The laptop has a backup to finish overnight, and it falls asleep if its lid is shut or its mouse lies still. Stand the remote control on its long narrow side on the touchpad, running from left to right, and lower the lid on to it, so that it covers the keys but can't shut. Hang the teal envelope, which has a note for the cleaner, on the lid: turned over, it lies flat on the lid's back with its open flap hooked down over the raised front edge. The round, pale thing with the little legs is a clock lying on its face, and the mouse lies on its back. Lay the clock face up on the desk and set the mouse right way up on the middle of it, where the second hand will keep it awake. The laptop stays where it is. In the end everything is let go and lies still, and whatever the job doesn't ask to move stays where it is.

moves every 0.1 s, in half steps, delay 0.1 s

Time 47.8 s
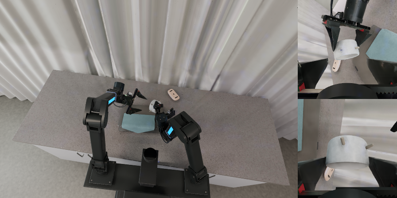C559 R509741385480525595494403524081 L493733382589545504466572439083

R476482502509492513490 L548518501486498493500
R486490501504494506490 L552522497
R486492499502494504490 L536528504
R488492499502494504490 L525532510
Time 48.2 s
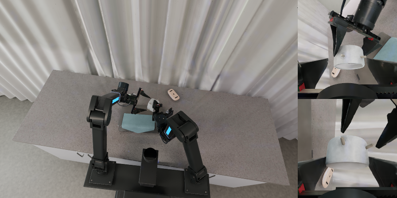C559 R508739385480521596499402522081 L501735382591542501469570436083

R486492499502492504490 L521532513
R490492499502494504490 L519524511
R494496500 L515518509
R496498500 L512518507
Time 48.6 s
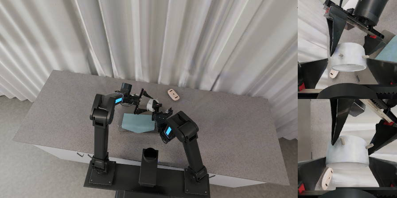C559 R507739385477520595500402521081 L504739384591542501469569435083

L512518507
L512518507
L510518507
L508514505
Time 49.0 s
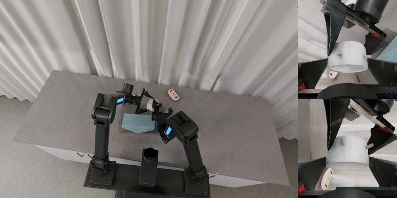C559 R507738385477520595500402520081 L507741385591542501469569435083

L504510504
L502508502
L502508502500498500460
L502508502500498500460
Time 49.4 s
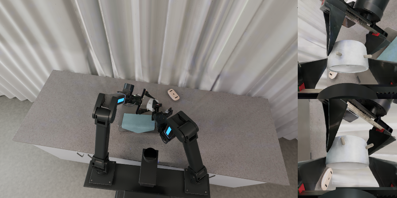C559 R507738385477520595500402520081 L507741385591542502469569435081

L502506502500498500460
L500506502500500502460
L500506502500500502460
L498504502
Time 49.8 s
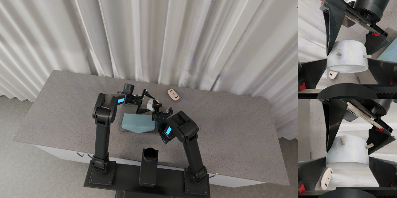C559 R507739386477520595500402521081 L508742385591542502469569434081

L498504502
L498504500
hold
R500498500502500500514
hold
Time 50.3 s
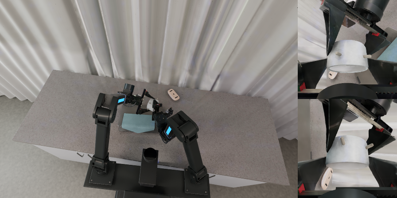C559 R507739386477520595500402521081 L508742385591542501469569434081

hold
hold
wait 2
R505496480
R509490457
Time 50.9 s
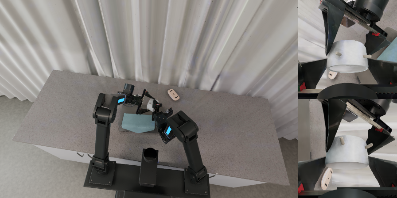C559 R507739385477520595500402520084 L507742385591542502469569435081

R516486439
R520484433
R521490455 L502494498
R514516503495502480500 L478504495512502505490
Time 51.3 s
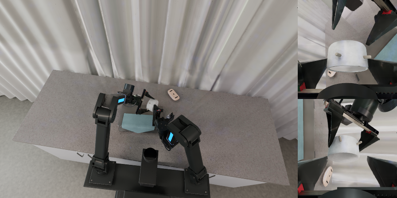C559 R508734372473517595501402518084 L507743386590544503468568434081

R509534540492498464500 L454516495525504514490
R507548554489494451500 L437522494534506524490
R507556552489492447500 L432522496538506528490
R509554552489490449500 L431520494538508528490
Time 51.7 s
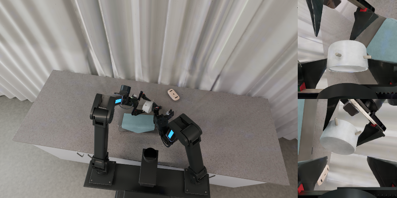C559 R507738381474524594481404519084 L496747384584554509458574447081

R513554549489490449500 L433518492536510528490
R517552549487488451500 L431514492536510528490
R517552547487488451500 L429510493536512530490
R521550545487486453500 L428508495534512530490
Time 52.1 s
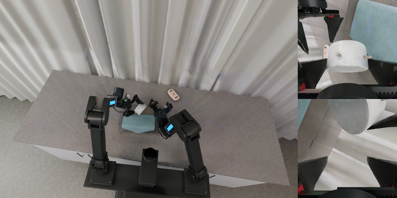C559 R507744390474533591458411520084 L485751383575564516444574463081

R523550543487486453500 L426508497534512530490
R527548542487486455500 L424508499534510530490
R527548540487484455500 L426506501536510530490
R531546538485484457500 L426506505536510530490
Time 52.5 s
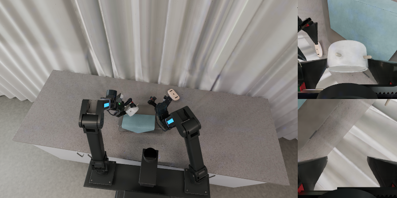C559 R510751400474543586434427517084 L469753381562574527427567483081

R532546536485482457500 L426506507536512530490
R534544536485482459500 L426510507536512532490
R536544534485482461500 L426512509538512532490
R538542530486480463500 L429514511538510532490
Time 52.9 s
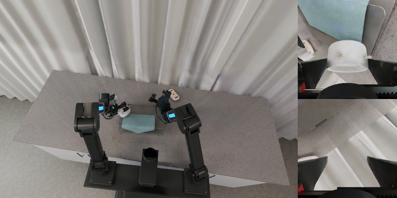C559 R514756408475553581418444511084 L455756381549578538415553500081

R538540528486480465500 L431516510536512532490
R540540526486480465500 L433520510536512534490
R542538525486480467500 L434522508536512534490
R543536521486478467500 L438526504534512534490
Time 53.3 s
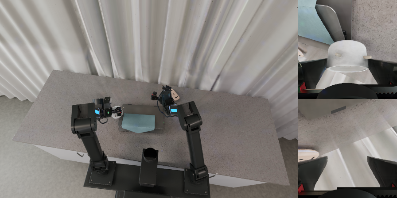C559 R520760415475561575408460502084 L442761381537578551407534515081

R545536519486478469500 L440526502534514534490
R545534517486478471500 L446528497532514534490
R545534515486476473500 L450528495532514534490
R547532513486476473500 L460532499526512528490
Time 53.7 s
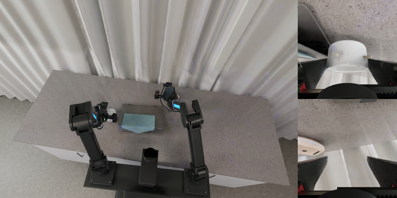C559 R526763419475567570404473492084 L433768379527575560404515525081

R547530509486476475500 L470536502521510523490
R547530507486476477500 L484528505515506513490
R546528505486476477500 L492518507510502505490
R548528503487476479500 L498508506
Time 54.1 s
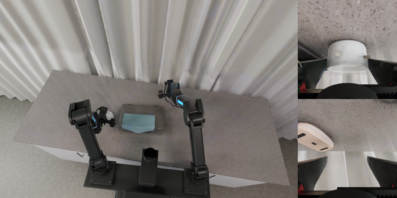C559 R534765423474573563404485478084 L428775378522572566405501531081

R548526499487476481500 L500504500
R548524497487474483500 L500504496498498500514
R548524495487474483500 L500504496
R546522493487474485500 L495490480
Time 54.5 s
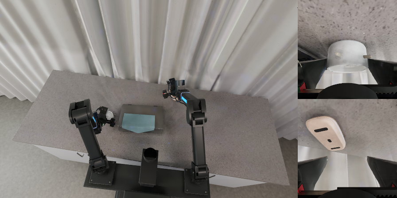C559 R542766425473578556407494463084 L428775379522570568405500531082

R542522491487478487500 L492474468
R529520488489484491500 L494474476
R521518487490488495500 L497478480
R517516487492490497500 L499482480
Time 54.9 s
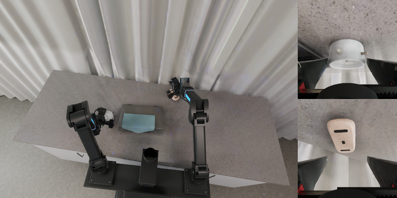C559 R549767426472581551412499452084 L427772375521571567405499530083

R517516487492492497500 L499480480
R519516489492494497500 L499484482
R515516489492496497500 L501486486
R513514487492496499500 L501488488
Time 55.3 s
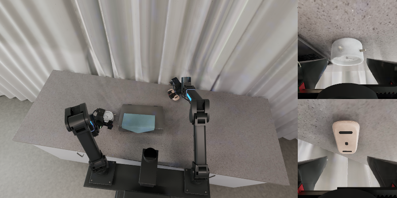C559 R551767426471582549415501447084 L425768371520571567405499530083

R513514487492496499500 L501486488
R513514489492496499500 L501488488
R513516489492498499500 L501490490
R509516487492498499500 L502494494
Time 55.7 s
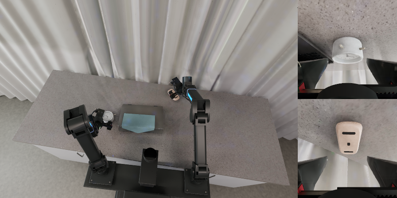C559 R552767426470583547416501445084 L425766370521571567405499530083

R507516488492500501500 L504496496
R507514488494500500500 L504498498
R507514490494500500500 L504496498
R507514490494500500500 L504496500
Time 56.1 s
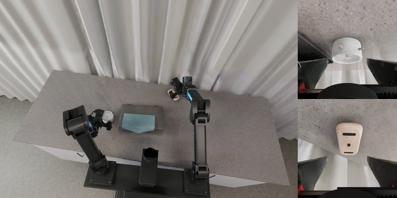C559 R552768426470583547417501445084 L425766369521571567405499530083

R505510492 L504498500
R502506494
R500504498
hold
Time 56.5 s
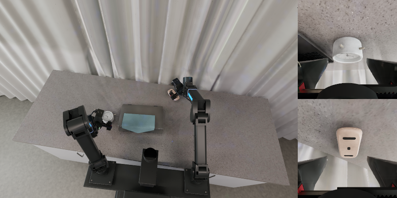C559 R553769425470584545417500445084 L425766369521571567405500531083

hold
hold
hold
R491518513
R479540523498500500500
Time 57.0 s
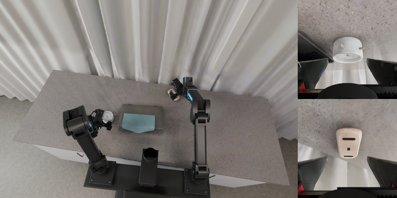C559 R553769425470584545417500445084 L425766369522571567405500531083

R475552524
R479550519
R489530515
R495518510
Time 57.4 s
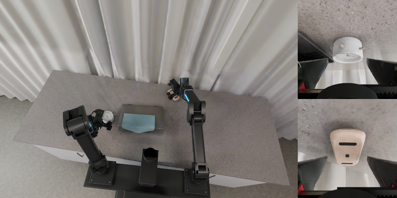C559 R549778430469584544417499444084 L425766369522571567405500531083

R498508506500504500460
R498504502500502500460
R500502500500502498460
R500502500500502498460
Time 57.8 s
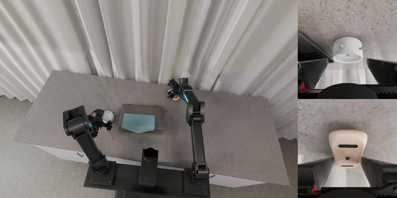C559 R549779431469584544417498444054 L425766369522571567405500531083

R500502500500502498460
R500502500500502498460
R493482492496504504490 L525486512501494488500
R487460487493506510490 L550474525502486476500
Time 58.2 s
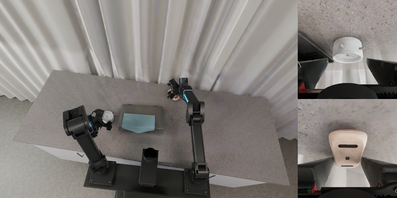C559 R549779430469584544417499445054 L426766369522571567405501530083

R487458489493504510490 L544476525503486478500
R475456484491504519490 L542476523500482476500
R466464470484508527490 L550472525500480472500
R468474474486506525490 L541476521501484478500
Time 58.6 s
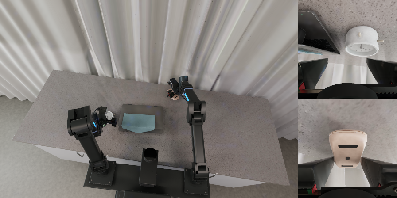C559 R545773426463585539415486449054 L437761374529565570404518522083

R466472472486508527490 L539476520500482476500
R464470464482510531490 L549474521500480470500
R468472474486508525490 L539478518503484478500
R464468474486508525490 L541478517500482476500
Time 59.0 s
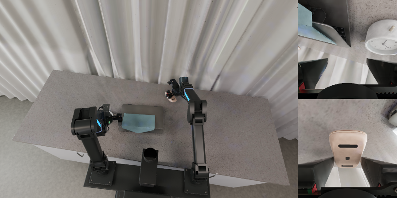C559 R540769420453582533415468457054 L447757377533560573407533515083

R462468464480508529490 L549474519500480470500
R468472474485506523490 L539478516501486478500
R468470472486506525490 L537478514500484476500
R464468466482508529490 L547476513498480470500
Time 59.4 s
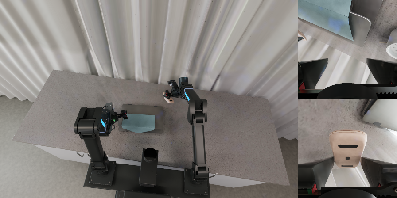C559 R535766415444578527418454466054 L455754379536556575412547506083

R455462461478508535490 L561472514498480462500
R454460463478510535490 L561474514497478460500
R456460465480510533490 L559474512497476460500
R456460467480510533490 L557472512497476460500
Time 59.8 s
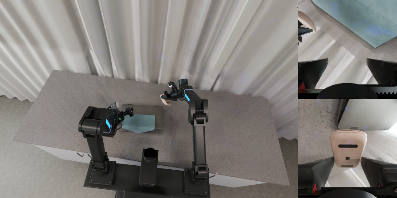C559 R527761407431570520427434480054 L469750380541548577426567497083

R460458471480508533490 L555474511497476460500
R460460473480508533490 L553476507495478460500
R462460474482508531490 L550476505495478460500
R462460474482508531490 L550476503495478460500
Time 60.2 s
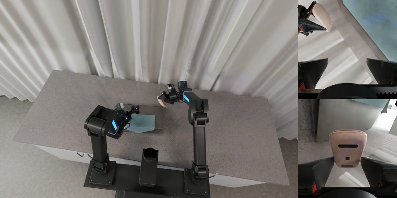C559 R522756402422560516438422493054 L480747380544542580443581488083

R464458476482508531490 L548478501495478460500
R469460478482508531490 L546478499495478460500
R471460480482506529490 L544478497495480458500
R471458480482504527490 L544478495493480458500
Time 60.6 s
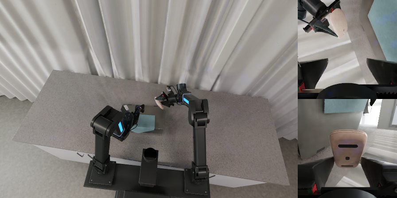C559 R515751397413547514454412509054 L492744378545533583469593479083

R473458480482504527490 L542478493493482458500
R475460478484504527490 L540480491493482458500
R477460477484502525490 L537482490493482458500
R477460479484500525490 L537482488493482458500
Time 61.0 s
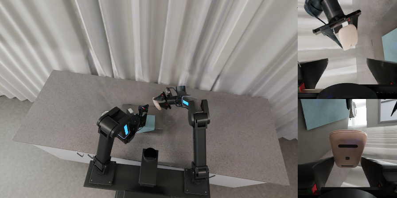C559 R512746393408537513466408521054 L500741376546527585493596474083

R479460477483498523490 L535480486491484458500
R480462475481498523490 L535482484491486458500
R489470485489498517490 L527492508494488472500
R494476494499498510490 L518502531499492488500
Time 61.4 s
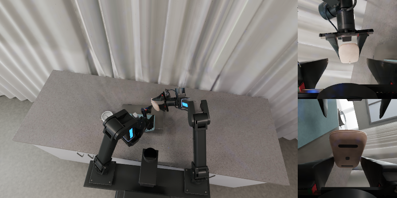C559 R509741389404526510479408534054 L510738372546519586520593469083

R498484500 L510506537500494498500
R498486500 L506510530
R498486498 L506508524
R498486498 L503510520
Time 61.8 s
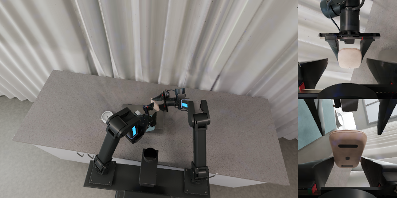C559 R509741389404525510480408533054 L512738379545518588523592470083

R498490500 L501508518
R500494500 L501510518
L503508516
L503510516
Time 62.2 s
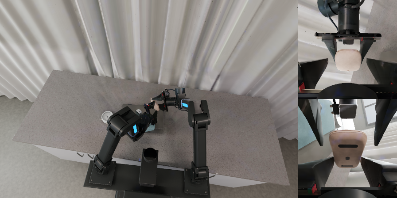C559 R508740389403524509480407532054 L513738381545518588523592469083

L501508512
L497506508
L496504504
L496504502500498504460
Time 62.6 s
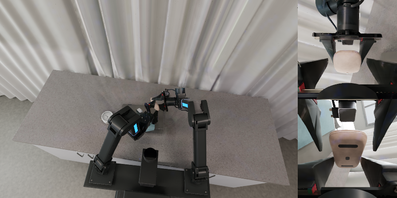C559 R508739389403524509480407532054 L514739383545518588523592469083

L496504502500498504460
L496504502500498504460
L496504502500498504460
L498504502500498504460
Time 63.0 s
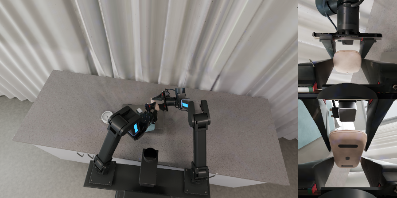C559 R508739389403524509480407532054 L514739383544518588523592469054

L498504500500500502460
L498504500
L498504500
L498504500
L498504500
L498504500
L498504500
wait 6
R500500500498500500527
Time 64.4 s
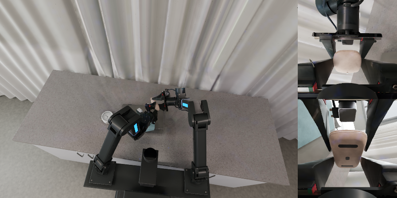C559 R509739389403524510480407532054 L514739383545518588523593470054

R500500500498500500527
R498500500500500500524
R500502504502502498506 L502484504503498492490
R502502504 L502482504503498492490
